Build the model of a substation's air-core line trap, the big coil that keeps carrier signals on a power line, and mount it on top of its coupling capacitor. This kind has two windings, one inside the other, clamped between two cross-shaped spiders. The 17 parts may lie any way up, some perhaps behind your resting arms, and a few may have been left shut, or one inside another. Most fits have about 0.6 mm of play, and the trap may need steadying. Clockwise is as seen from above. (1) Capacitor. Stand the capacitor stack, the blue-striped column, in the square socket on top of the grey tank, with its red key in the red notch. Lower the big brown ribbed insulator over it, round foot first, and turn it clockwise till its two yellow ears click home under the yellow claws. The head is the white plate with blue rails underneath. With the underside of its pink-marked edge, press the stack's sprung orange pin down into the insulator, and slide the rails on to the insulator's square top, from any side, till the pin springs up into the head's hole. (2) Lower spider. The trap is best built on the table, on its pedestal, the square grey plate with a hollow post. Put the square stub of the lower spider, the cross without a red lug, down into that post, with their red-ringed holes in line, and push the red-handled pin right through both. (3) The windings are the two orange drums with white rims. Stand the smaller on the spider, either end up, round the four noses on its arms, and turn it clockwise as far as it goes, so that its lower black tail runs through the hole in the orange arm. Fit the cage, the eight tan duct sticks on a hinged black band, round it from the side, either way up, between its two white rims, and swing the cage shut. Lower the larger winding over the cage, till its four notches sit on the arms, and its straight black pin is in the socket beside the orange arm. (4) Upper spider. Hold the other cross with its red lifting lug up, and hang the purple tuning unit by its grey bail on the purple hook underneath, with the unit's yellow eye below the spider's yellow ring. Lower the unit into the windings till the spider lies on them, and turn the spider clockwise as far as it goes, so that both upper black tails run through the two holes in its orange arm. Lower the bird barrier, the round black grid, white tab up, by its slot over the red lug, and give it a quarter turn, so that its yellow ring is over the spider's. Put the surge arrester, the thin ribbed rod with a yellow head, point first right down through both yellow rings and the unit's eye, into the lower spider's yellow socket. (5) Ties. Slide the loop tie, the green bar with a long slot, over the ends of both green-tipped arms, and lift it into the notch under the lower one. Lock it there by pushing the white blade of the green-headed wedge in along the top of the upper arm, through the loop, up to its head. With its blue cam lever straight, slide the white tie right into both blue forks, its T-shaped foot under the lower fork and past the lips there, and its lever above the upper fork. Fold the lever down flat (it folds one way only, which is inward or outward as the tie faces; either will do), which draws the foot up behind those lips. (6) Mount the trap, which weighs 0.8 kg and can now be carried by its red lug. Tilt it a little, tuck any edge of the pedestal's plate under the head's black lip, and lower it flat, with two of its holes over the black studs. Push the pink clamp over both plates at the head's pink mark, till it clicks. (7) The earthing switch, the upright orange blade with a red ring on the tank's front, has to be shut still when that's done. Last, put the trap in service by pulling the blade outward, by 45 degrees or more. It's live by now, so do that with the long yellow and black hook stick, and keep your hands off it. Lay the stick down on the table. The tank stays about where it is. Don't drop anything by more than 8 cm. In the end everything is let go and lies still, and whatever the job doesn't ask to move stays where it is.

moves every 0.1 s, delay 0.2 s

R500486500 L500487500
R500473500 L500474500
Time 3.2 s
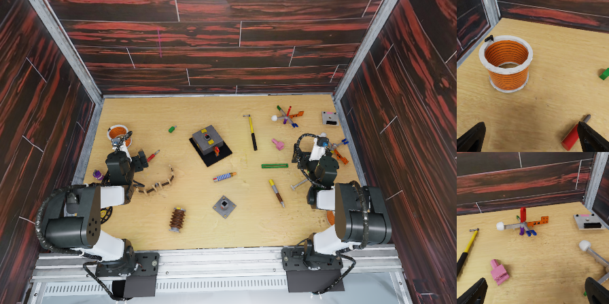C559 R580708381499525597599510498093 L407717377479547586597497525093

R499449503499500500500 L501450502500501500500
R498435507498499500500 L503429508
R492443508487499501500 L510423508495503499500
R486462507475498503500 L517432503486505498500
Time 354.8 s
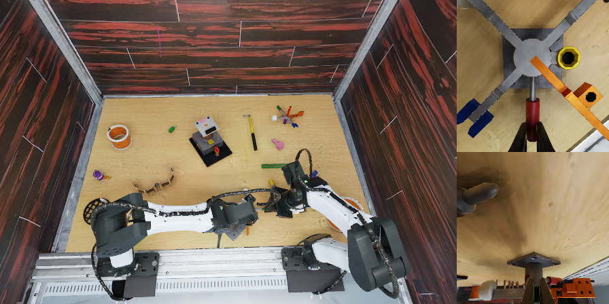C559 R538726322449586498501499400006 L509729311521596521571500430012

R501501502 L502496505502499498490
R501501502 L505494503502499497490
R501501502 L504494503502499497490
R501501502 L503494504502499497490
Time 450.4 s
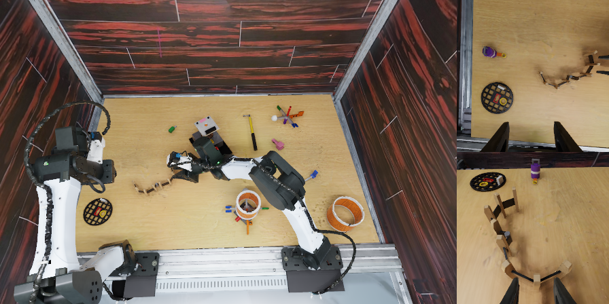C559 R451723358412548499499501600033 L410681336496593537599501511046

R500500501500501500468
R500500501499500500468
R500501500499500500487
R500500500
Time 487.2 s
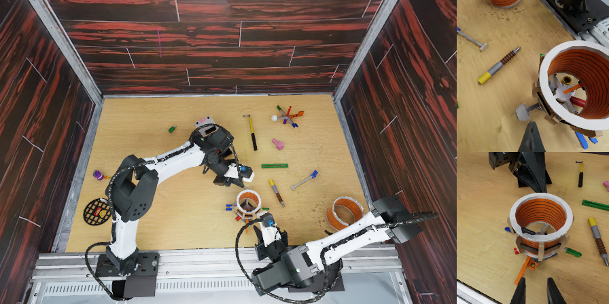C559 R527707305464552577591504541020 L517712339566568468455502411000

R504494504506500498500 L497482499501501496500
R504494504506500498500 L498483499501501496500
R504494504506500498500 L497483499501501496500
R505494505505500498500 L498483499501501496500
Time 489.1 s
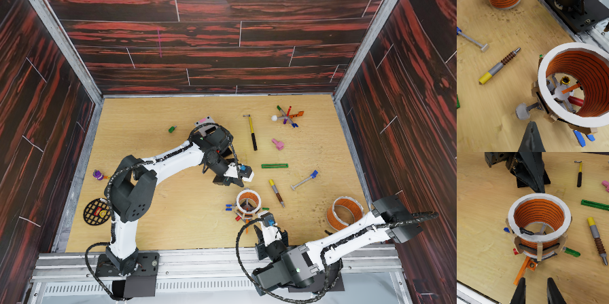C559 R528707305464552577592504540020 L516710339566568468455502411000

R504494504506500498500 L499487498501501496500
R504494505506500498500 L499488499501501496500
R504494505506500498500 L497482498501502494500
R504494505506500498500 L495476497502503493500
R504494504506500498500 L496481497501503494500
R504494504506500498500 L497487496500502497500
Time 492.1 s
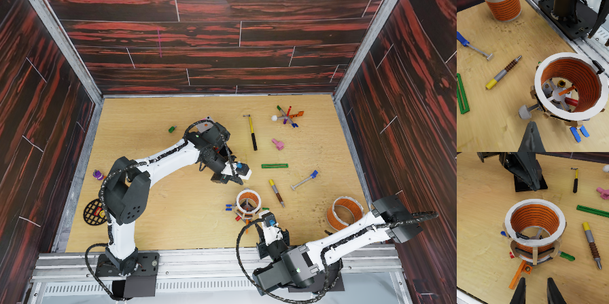C559 R529706306465549580592501540020 L515705339569564468453506412000

hold
R499490495497501499510 L492494506499496502500
R498480490493503498510 L484489511499493504500
R501472494490507493506 L474485518498487507500
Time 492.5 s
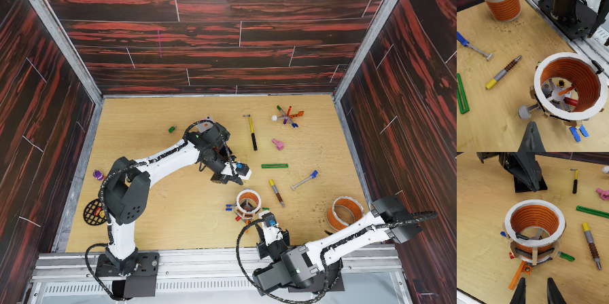C559 R529705306465549580592501540022 L515705339569564468453506412000

R509474502488512487500 L468484523498483509500
R515487505490511485500 L474490519498485509500
R520493509488512483500 L472494519498483511500
R522496510486512481500 L468497519497481512500
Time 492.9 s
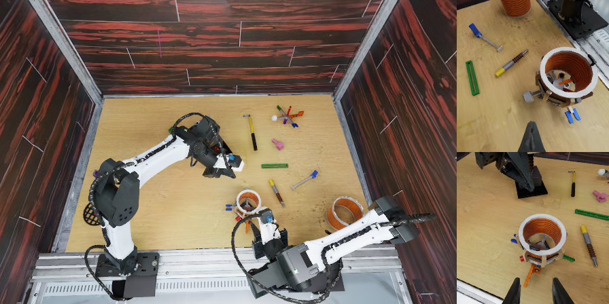C559 R525694304470553579594502534030 L508699344571565474463504407000

R518497508487511485500 L473500517497483511500
R517497508485510485500 L468499518497481511500
R519500510483510484500 L465500518497479512500
R516501507485508486500 L471502514497483511500
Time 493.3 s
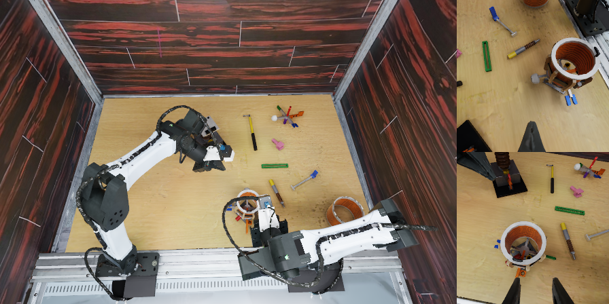C559 R528689309488562578598494520030 L499695348570569484477500403000

R517501508483509488500 L467500515497481511500
R518501509481510488500 L464500515496479511500
R515502507483508491500 L470502512497482510500
R516502507481508493500 L466501513496480511500
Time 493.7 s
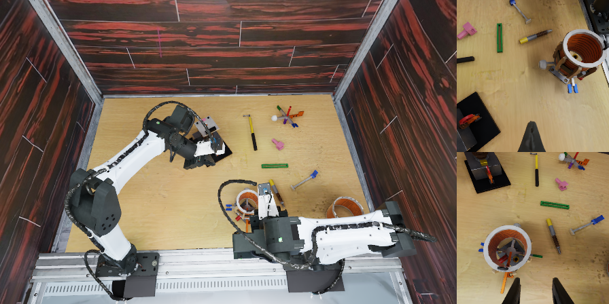C559 R532686314504570572599486508030 L490693352568573493494496400000

R518503508479509494500 L464501512496479511500
R523501515477514497500 L456501512495475512500
R524501516477515499500 L451499512495473512500
R526503513477514502500 L452498509495472511500
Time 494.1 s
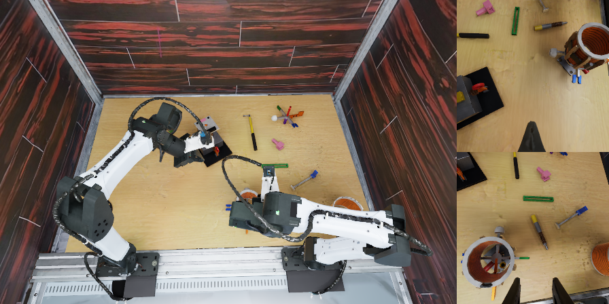C559 R537684321518577561598482494030 L480691355564577502512493401000

R526504511478514504500 L452500507494472511500
R527505509480514507500 L452502505494471511500
R527505507482515509500 L452502504494471511500
R527505505484515511500 L452502502494471511500
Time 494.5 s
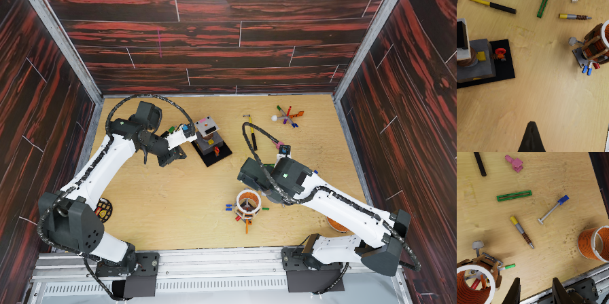C559 R547682330530585543595480474030 L466687356556581515538491408000

R527505504486516512500 L451502501494471510500
R526506501489517513500 L452502499494471510500
R525507499491517514500 L452503497494471510500
R524507496492518514500 L453502496495471509500
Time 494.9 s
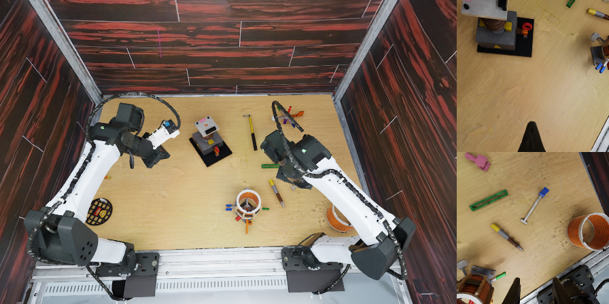C559 R560682335532591526587482454030 L452685355546585524561489421000

R523507495494518514500 L453502494495471509500
R522506493496518514500 L453502492495470509500
R521507492498519514500 L454502491495470509500
R520507489499519514500 L454503489495470508500
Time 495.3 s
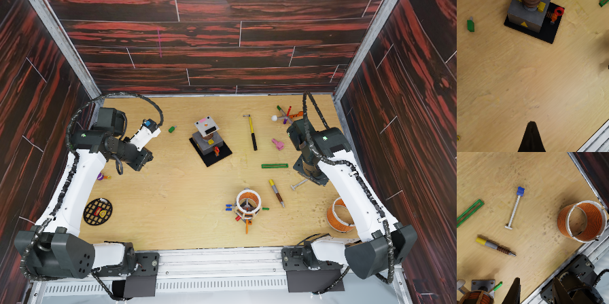C559 R572683336531594513574485435030 L440684352535588532580490441000

R518508487500520514500 L455503488495470508500
R516510485500520513500 L456503486495470508500
R515511485501521513500 L457502485496470508500
R514512484501521512500 L458502484496471508500
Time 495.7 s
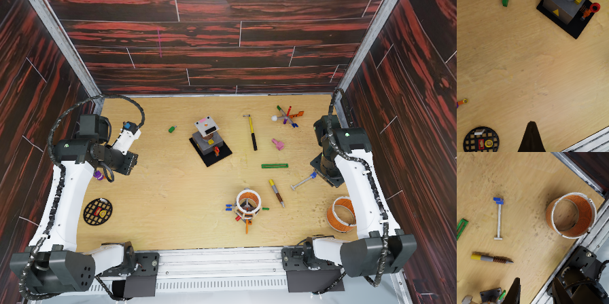C559 R583684333526596505556489418030 L428682347522590537593492464000

R513512484503523512500 L459502483496471508500
R511513484504523512500 L464502485496474507500
R509513484505523511500 L468502487496477507500
R507514484505523511500 L474502491497481506500
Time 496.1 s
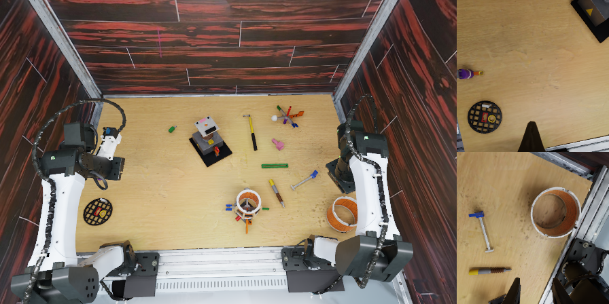C559 R592686327522598497534490407030 L418681340509591540599494489000

R507514485505524510500 L478502494497485506500
R506515485506524510500 L482503497497489506500
R505516485506524509500 L485503500497492505500
R502517485507524508500 L487503502498494505500
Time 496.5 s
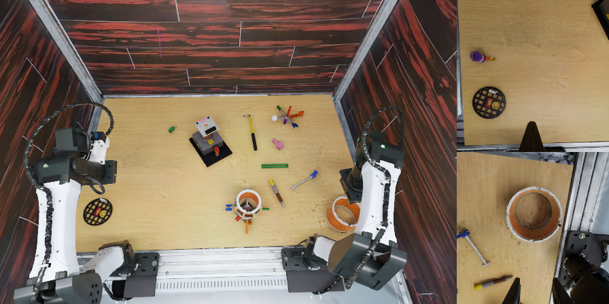C559 R599689320516598492509491401030 L414680336503592539600496504000

R501518485507524508500 L488503503498494505500
R500520486507524507500 L489503503498495505500
R499521488507523507500 L489503504498495505500
R496516495507516506500 L490503504498495505500
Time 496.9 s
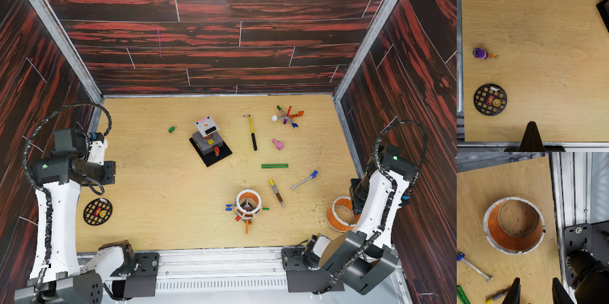C559 R603694313510599490482492402030 L413680336502592539600496506000

R495516500508512505500 L490502504498496505500
R495516503508509504500 L490502504498496505500
R495518502507508504500 L490502504499496505500
R495516503507507504500 L490502504499496505500
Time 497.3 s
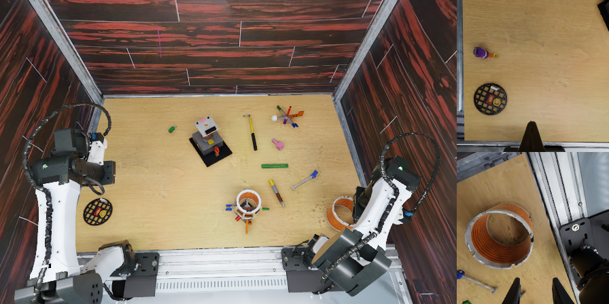C559 R604699308506599489466492406030 L413681336501592538600496507000

R496512505507505504500 L490502504499496505500
R495511507507503504500 L490502504499496505500
R495511508507502503500 L490503505499496505500
R494513508507501504500 L490503505499496505500
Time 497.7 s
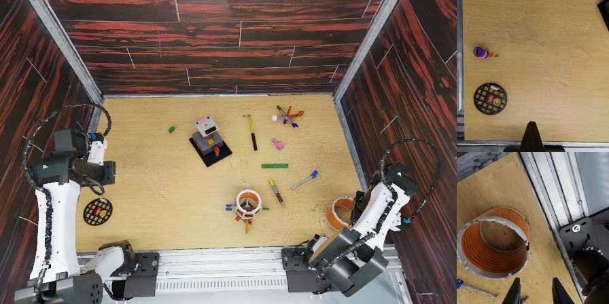C559 R604702306505599489460492409030 L413680335501592538600496507000

R494513507507501504500 L491503505499497504500
R494510508507501504500 L492502505499497504500
R494508508507501503500 L492502505499497504500
R494505508507500503500 L493502505499497504500
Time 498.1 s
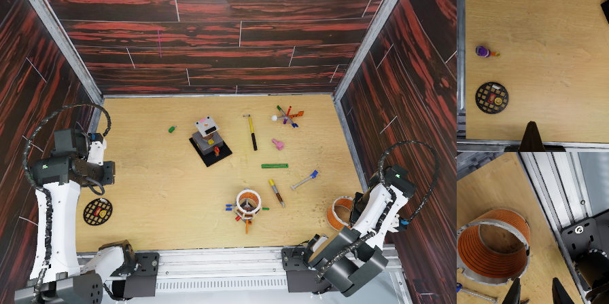C559 R604705306505599489459492409030 L412681335500592538600497508000

R494505508506500503500 L493502505499498504500
R494504508506500504500 L493502505499498503500
R494504507506500504500 L493502505499498503500
R493504507506500504500 L493502505499498503500
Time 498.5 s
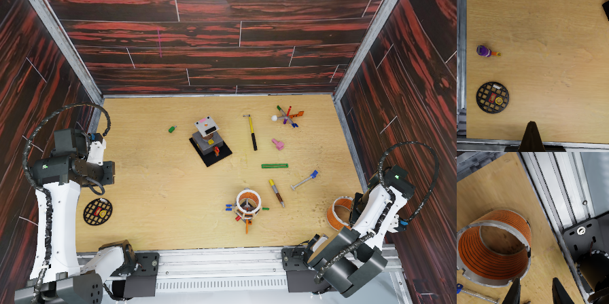C559 R604705306505599490459493409030 L412681335499593538600497509000

R493504507506500504500 L494502505499498503500
R493504507505500504500 L494502505499498503500
R493504507505500504500 L494502505499498503500
R493504507506500504500 L494502505499498503500
R494504507506501504500 L494502505499498503500
R494504507506500504500 L494501505499498503500
R493504507506500504500 L495500505
R493504507506500504500 L496498504
R493504507505500504500 L498497504
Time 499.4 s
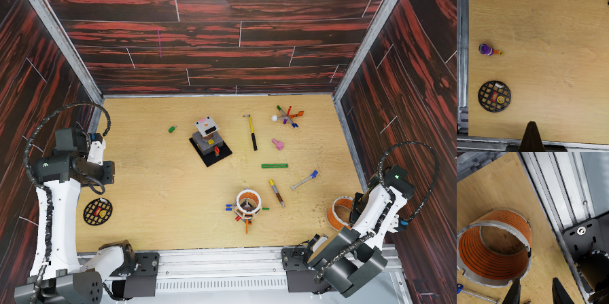C559 R604705306505599490459493409030 L411682335497593536599499510000

R493504507505500504500 L498497504
R493504507506500504500 L498497504
R494504507505501504500 L499497504
R494504507505500504500 L499497504
R493504507506500504500 L499497504
R494504507506500504500 L499497504
R493504507505500504500 L499497504
R493504507505500504500 L499497504
R493504507506500504500 L499497504
R494504507506500504500 L499497503
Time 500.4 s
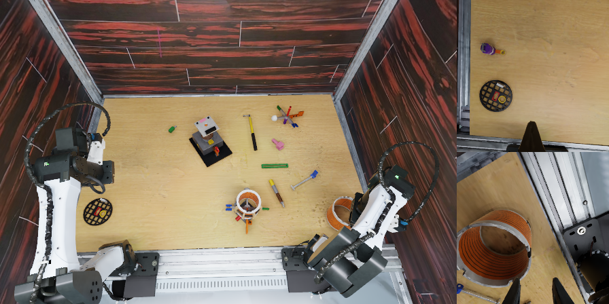C559 R604705306505599490459493409030 L410682336496593536599500511000

R494504507505500504500 L500498502
R493504507505500504500 L500497502
R493504507505500504500 L500497502
R494504507506500504500 L500497502
R494504507506500504500 L500498502
R493504507505500504500 L500497502
R493504507505500504500 L500497501
R493504507505500504500 L500497501
R494504506505500504500 L500497501
R494504506505500504500 L500497501
R494504506505500504500 L500497501
R493504507505500504500 L500498501
R493504507505500504500
R493504507506500504500
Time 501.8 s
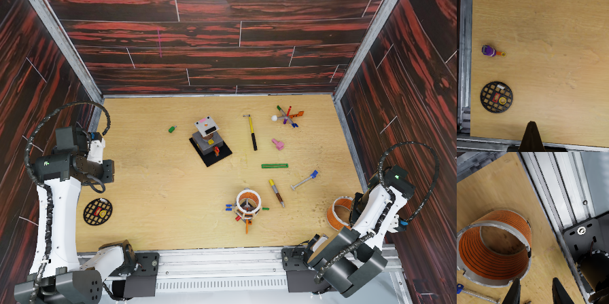C559 R604705306505599490459493409030 L410682336496593536599500511000

R494504506506500504500
R494504507505500504500
R493504507505500504500
R493504507505500504500
R493504507505500504500
R494504506505500504500
R494504506505500504500
R494504506505500504500
R493504507506500504500
R493504507505500504500
R493504507505500504500
R493504507505500504500
R493504506505500504500
R494504506505500504500
R494504506505500504500
R495504506505500503500
R495504505505500503500
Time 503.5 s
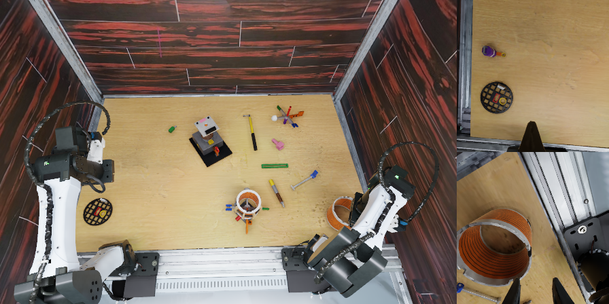C559 R604705307505599491458493409030 L410681336496593537599500511000

R495504505504499503500
R495503505504499503500
R495503505504500503500
R495503505504500503500
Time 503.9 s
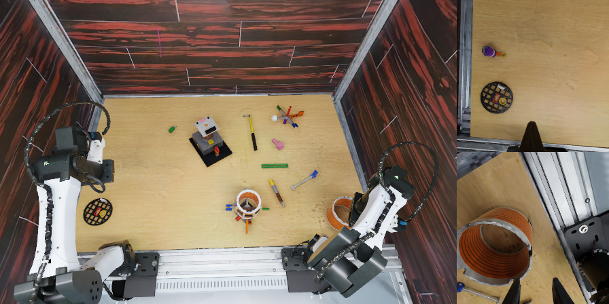C559 R604706307504599491458494409030 L410681337496593537599500511000

R495503505504500503500
R495503505504499503500
R495503505504499503500
R496502504504499503500
R496502503503500502500
R497502503503500502500
R497502503503499502500
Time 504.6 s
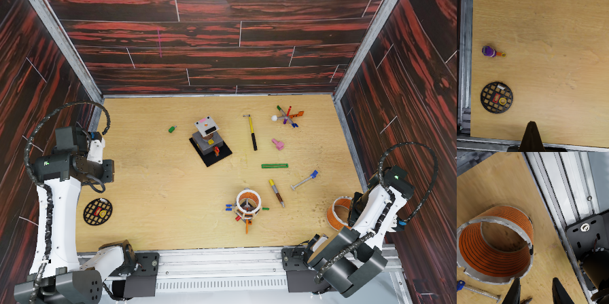C559 R603706307503600492458494409030 L410681337496593537599500511000

R496506504502502502500
R495510505502505501500
R494513505501509501500
R495514506501511501500
R496515507501513501500
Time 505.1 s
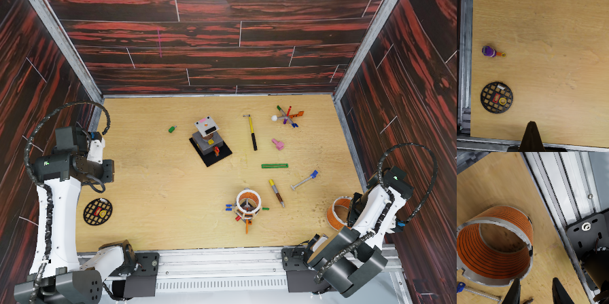C559 R603708307503600492456494410030 L410681337496593537599500511000

R496516507501513501500
R496517505501511501500
R497517504502508500500
R498515504502505500500
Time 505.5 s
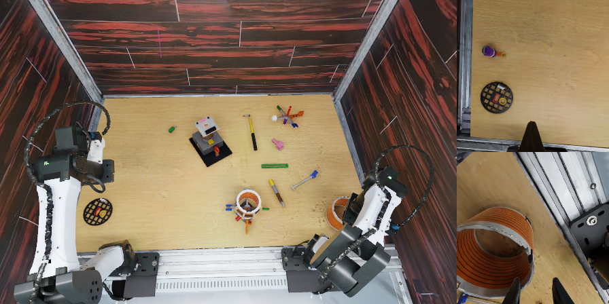C559 R602712308502600491446493416030 L410681337496593537599500511000

R499513504502503501500
R500511504
R500511502
R499510502
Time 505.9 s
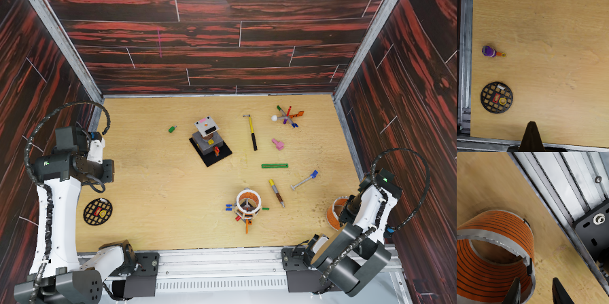C559 R602716308502600491442494419030 L410681337496593537599500511000

R498510502
R498509502
R498508501
R498505501
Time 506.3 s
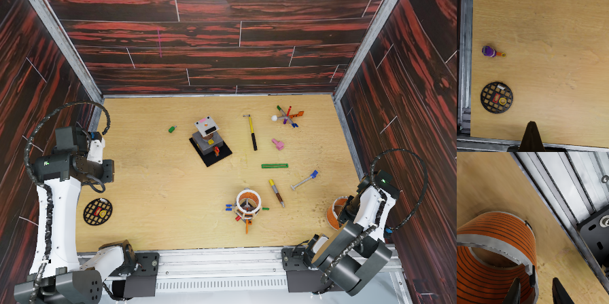C559 R602718308502600491442494419030 L410681337496593537599500511000

R498504501
R497503501
R497503501
R497503501
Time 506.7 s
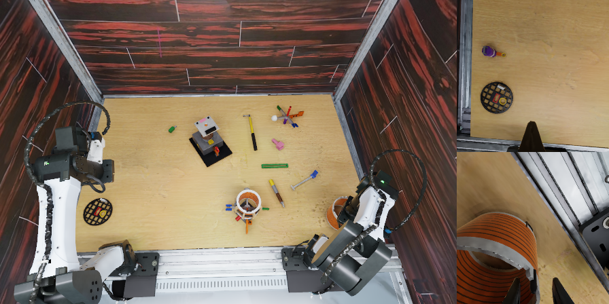C559 R602719309502600491442494419030 L410681337496593537599500511000

R497503501
R497503501
R497503500
R497503500
R498502500
R498501501
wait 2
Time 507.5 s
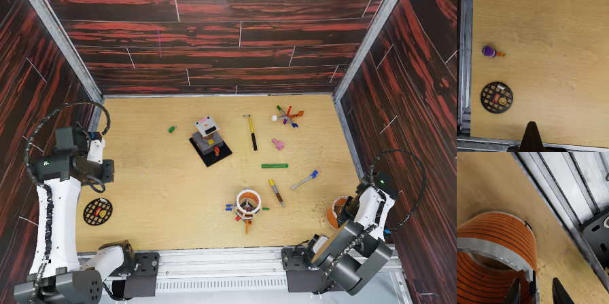C559 R601719309501600492442494419030 L410681337496593537599500511000

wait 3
R499501500500500500470
R500501500500500500470
R500500500500500500489
hold
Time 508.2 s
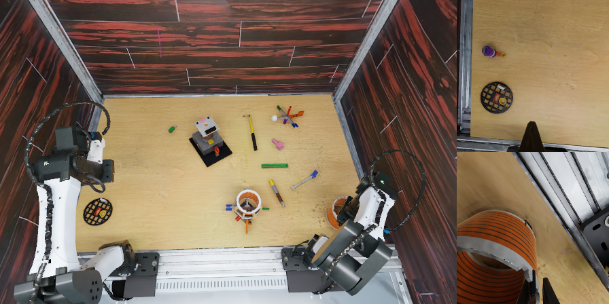C559 R601720309501600492442494419008 L410681337496593537599500511000

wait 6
R500496500 L509494505501501496530
R500491500 L517489511502502492530
R500483500 L529487518502503485520
R500475500 L537492521500503480500
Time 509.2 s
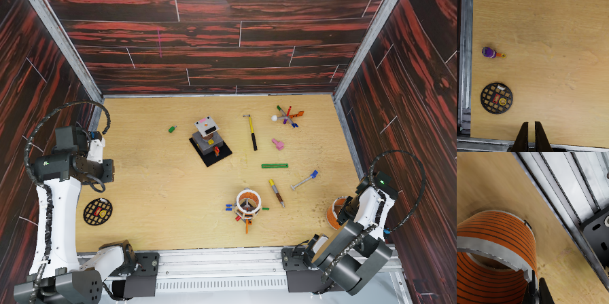C559 R601720309501600492442494419005 L411680337496592538599500510019

R501475500 L535499516497502480500
R501469502502499498496 L538499515497502479500
R500464503503497497496 L541496517497502477500
R500465504504497496496 L538495516498502479500
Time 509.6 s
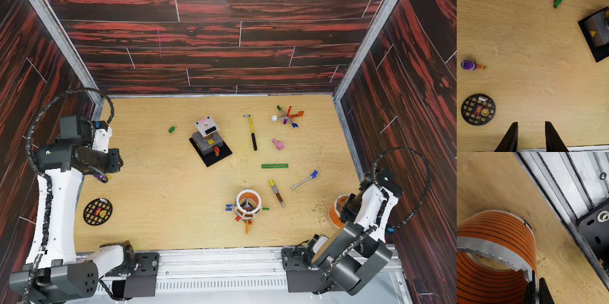C559 R602715309501600492442494419005 L419676344510591541599486506029

R499467508508493495496 L541495517497502478500
R497471511510488495496 L544494517496502477500
R498475512510487496496 L540494515497503479500
R499477517511485495496 L542493515496503478500
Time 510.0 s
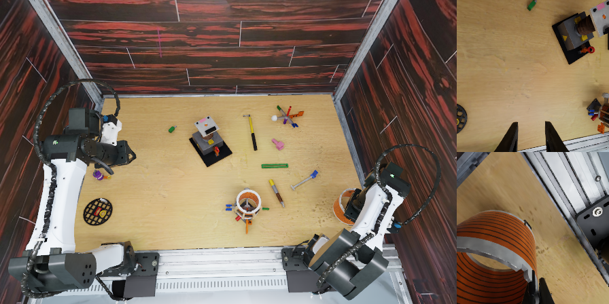C559 R602706311505600498443501418005 L429674349526588540595469504029

R499480520512483495496 L544492513494503476500
R499483519511484495496 L540492512495503479500
R500482522513483494496 L542492511493504478500
R501482525515481493496 L545491509492505477500
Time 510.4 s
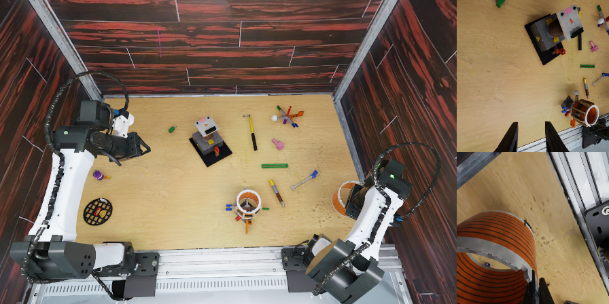C559 R601701314506600507454509412005 L441672353543582537588453502029

R503483525514483493496 L540491508493504479500
R503482528516482491496 L542491506491505479500
R503481530516480491496 L545489504490505477500
R504482527515483491496 L539490504491505480500
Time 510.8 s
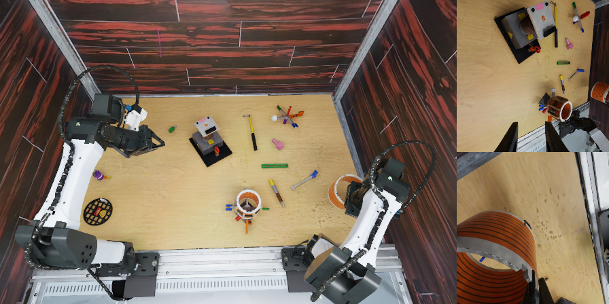C559 R599699318506598516468517407005 L452670356558576531579439502029

R503482529516482491496 L541491502489506479500
R503481531517480490496 L543488501487507479500
R503483528515483490496 L537490500489507482500
R502482529516481489496 L540489497487508481500
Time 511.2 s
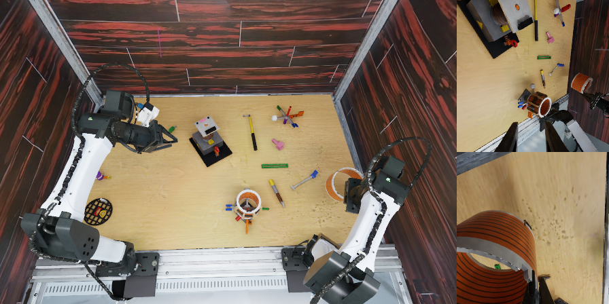C559 R599697323507596526483527405005 L463667358571567523568427504029

R500483531517479489496 L542488495485508479500
R501484527515483490496 L535490495488507482500
R500483529516481490496 L537489494486509482500
R499481532517480488496 L539488492484510481500
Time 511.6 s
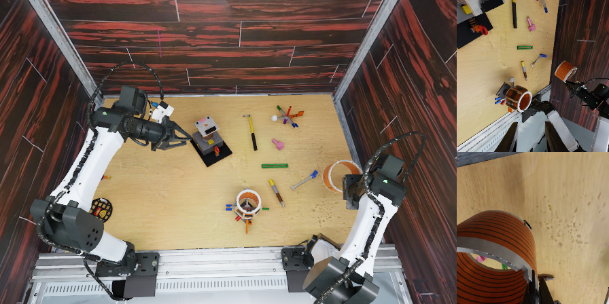C559 R598695328507593537499537407005 L474665358581557512557418507029

R497479535519477487496 L544488489481512480500
R496477537521475485496 L546489485479513480500
R496475537522475485496 L540488485481512482500
R495474537522474484496 L535487486483511484500
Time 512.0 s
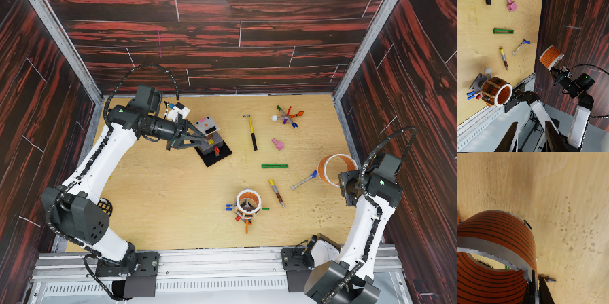C559 R596693334505589546517545412005 L486663356589546499545412513029

R494472537523474484496 L528489489486509487500
R493470537523474483496 L523493491488508490500
R491468536524474482496 L514496494490506492500
R490467536524474482496 L508499496492505494500
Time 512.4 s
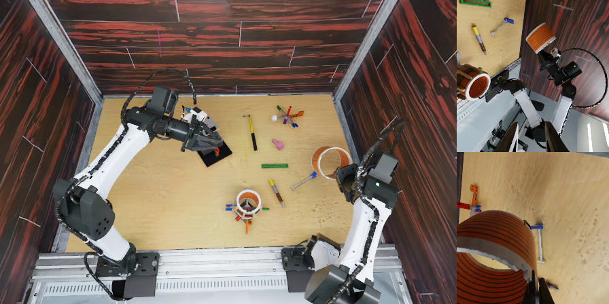C559 R594691340501582558539552425005 L497660353593534487536409520029

R489466534525475482496 L504500497494504496500
R489465534525475482496 L502502497494503497500
R487464532526476481496 L502503498495503497500
R486462532526476481496 L502502497495503497500
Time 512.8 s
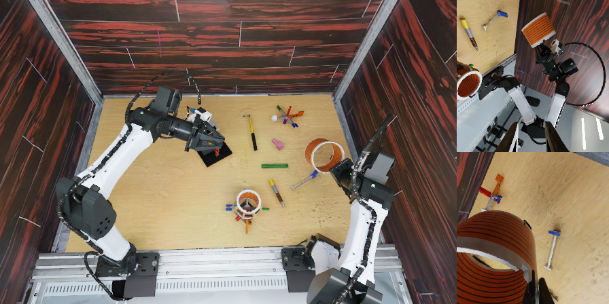C559 R591689346496574568560556443005 L499659352594531484534409522029

R485461530527476480496 L502503497495503497500
R484459529527476480496 L502503497495503497500
R483458528528476480496 L502503497495504497500
R482457526528476480496 L501503496495504497500
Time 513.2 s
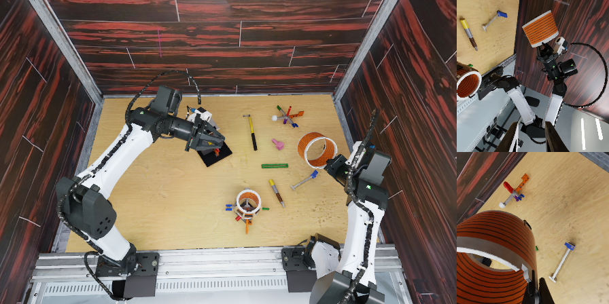C559 R587686352490565576576554464005 L499659352594530484533409523029

R481457524529477480496 L501504496495504497500
R479456523529477480496 L501503496495504497500
R478456521530477480496 L501504496495504497500
R477454520530478480496 L501504496495503497500
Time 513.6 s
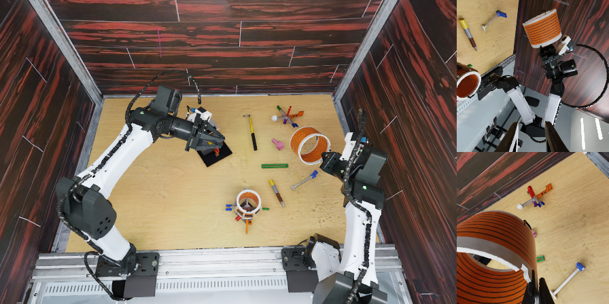C559 R582682357481555582588547488005 L499658352594530484533408523029

R477454517530479480496 L501504496495503498500
R476454516531479480496 L501504496495503498500
R476454513531479480496 L501504496495503498500
R475454511532479480496 L501504496495504498500
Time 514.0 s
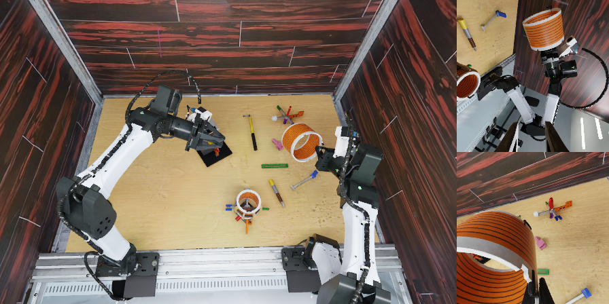C559 R576678361472544585593535512005 L499658353594530484533408522029

R474453509532480480496 L501504496495503498500
R473454508532480481496 L501504496495503498500
R473455506532481481496 L501504496495503498500
R473455504532481481496 L501504496495503498500
